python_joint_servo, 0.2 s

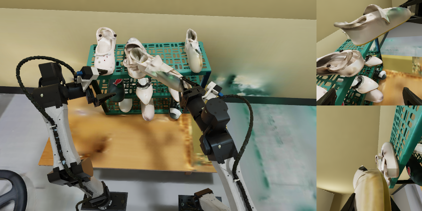R joints 20 64 83 -17 -6 91, 331 -88 508, 90 44 3, 2 3 -100, 41. L joints 20 96 127 -79 77 64, 343 180 481, 48 -86 -18, -86 -42 -28, 93. Camera -89 -14 998, 55 1 -83, 4 -100 2
right.servo_j([0.354, 1.124, 1.451, -0.295, -0.106, 1.597])
right.gripper.move(0.041)
left.servo_j([0.349, 1.682, 2.215, -1.381, 1.336, 1.122])
left.gripper.move(0.093)

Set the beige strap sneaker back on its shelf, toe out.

right.servo_j([0.411, 1.128, 1.488, -0.245, 0.020, 1.601])
right.gripper.move(0.000)
left.servo_j([0.352, 1.712, 2.212, -1.428, 1.313, 1.125])
